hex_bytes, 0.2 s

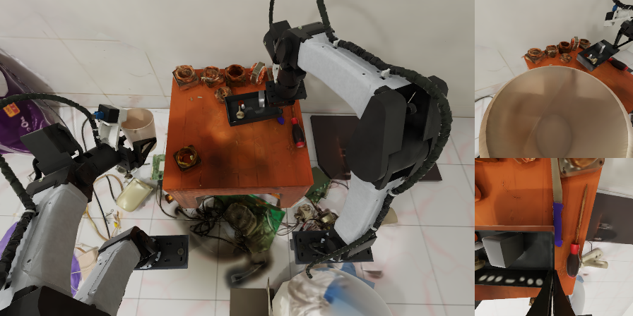R 143 532 384, 8 99 13, 99 -10 12, 3. L -240 492 255, 44 48 76, 88 -8 -47, 70. Camera 641, 2 93 37, 100 -2 0

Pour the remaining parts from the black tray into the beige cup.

8C992163475B9506DFFFF884A6D9247E77B3803848
